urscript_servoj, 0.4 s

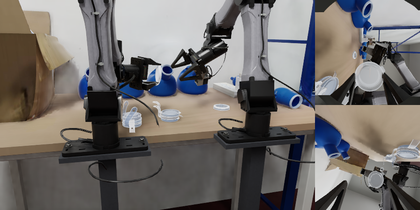R joints -3 101 71 -54 -59 70, 335 -68 150, 9 86 -50, -92 -13 -38, 90. L joints -8 84 14 62 54 -82, 281 27 154, 46 -88 -10, 2 -10 99, 61. Camera -577 173 276, 95 -17 -26, -17 -98 0
servoj([-0.0519, 1.7659, 1.2325, -0.9407, -1.0252, 1.2163]) # right
rq_move(6) # right
servoj([-0.1450, 1.4608, 0.2451, 1.0834, 0.9362, -1.4309]) # left
rq_move(87) # left

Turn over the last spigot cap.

servoj([-0.0964, 1.7636, 1.2785, -1.0903, -0.7249, 0.8847]) # right
rq_move(5) # right
servoj([-0.2859, 1.1553, 0.3879, 0.1673, 0.7214, -0.9232]) # left
rq_move(116) # left
